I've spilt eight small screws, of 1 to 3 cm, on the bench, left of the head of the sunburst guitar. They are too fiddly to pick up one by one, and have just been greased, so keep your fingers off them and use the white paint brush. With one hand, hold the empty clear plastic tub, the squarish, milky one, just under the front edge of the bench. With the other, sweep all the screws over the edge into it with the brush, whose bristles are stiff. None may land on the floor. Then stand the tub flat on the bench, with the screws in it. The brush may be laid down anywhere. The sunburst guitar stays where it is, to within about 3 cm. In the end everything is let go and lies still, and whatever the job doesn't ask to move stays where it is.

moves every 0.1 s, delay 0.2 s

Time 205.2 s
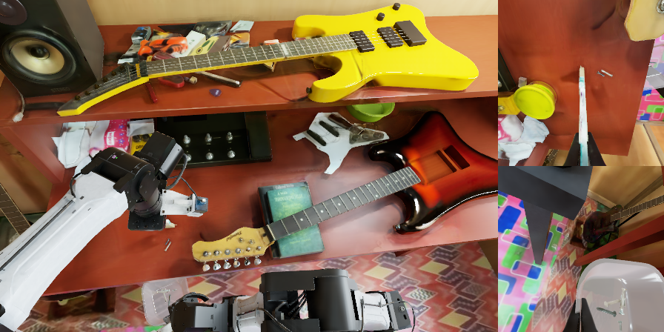C561 R457714264427568501465462585002 L454662315493599513501513401007

L501506499
L501506499
L501506499
L501506499
L500505499
L500503499
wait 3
L499503497
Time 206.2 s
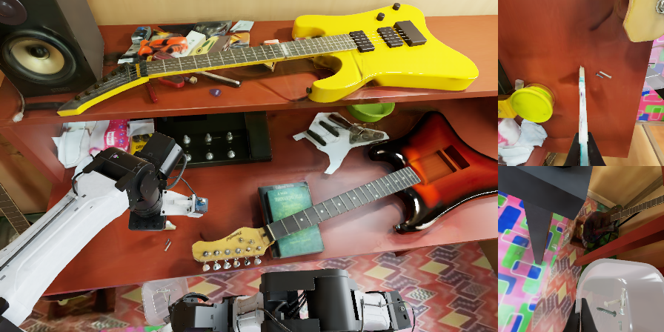C561 R457714264427568501465462585002 L454664314494599511501511401007

L498506495
L496508489
L495507483
L493507476
L492507469
L492507463496500502494
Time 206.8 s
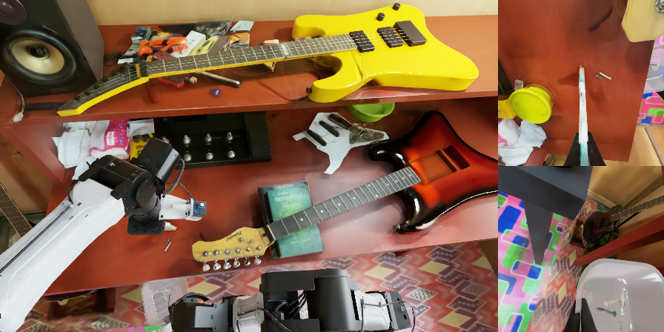C561 R457714264427568501465462585002 L453665313495599515501515401007

L491506456493499503494
L493506452491499503494
L493505450490499503493
L494505448490499503493
L494505447489498503493
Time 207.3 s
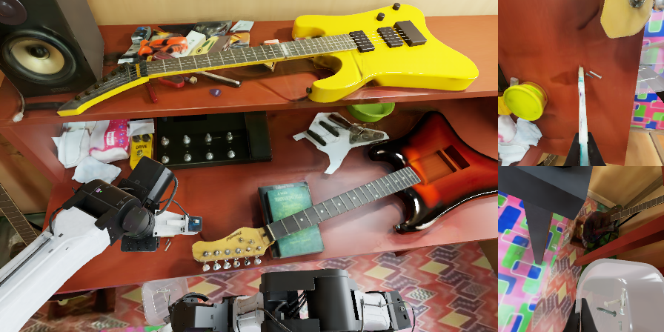C561 R457714264427568501465462585002 L452665305497598519501519402007

L494505447489498503493
L494504448489498503493
L493504447489498503493
L493504447488497503493
L492504452488497503493
